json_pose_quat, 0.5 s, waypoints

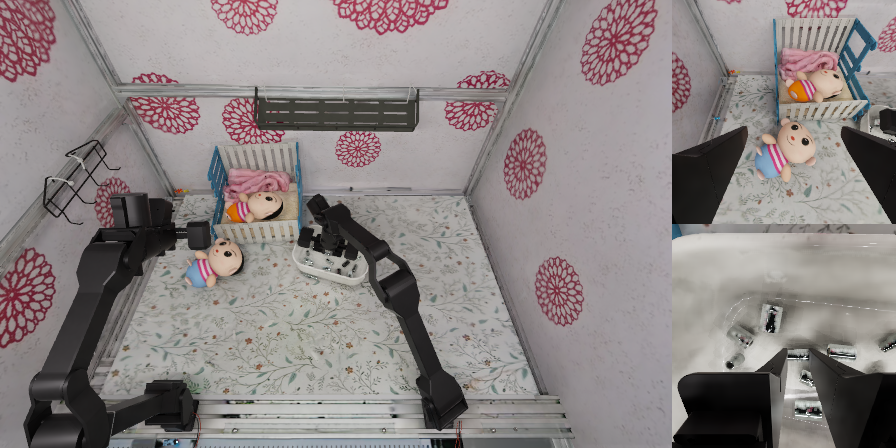R 456 -38 22, 21 11 -97, -21 -96 -16, 15. L 348 303 287, 77 -1 -63, -1 -100 1, 86. Camera -126 -65 881, 63 0 -77, -1 -100 0
{"right": {"position": [0.456, -0.038, 0.022], "rotation": [0.069, -0.986, 0.115, -0.098], "gripper": 0.015}, "left": {"position": [0.348, 0.303, 0.287], "rotation": [0.006, 0.904, -0.002, 0.428], "gripper": 0.086}}

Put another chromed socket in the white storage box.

{"right": {"position": [0.456, -0.038, 0.025], "rotation": [0.068, -0.986, 0.114, -0.100], "gripper": 0.028}, "left": {"position": [0.348, 0.302, 0.288], "rotation": [0.006, 0.903, -0.003, 0.429]}}
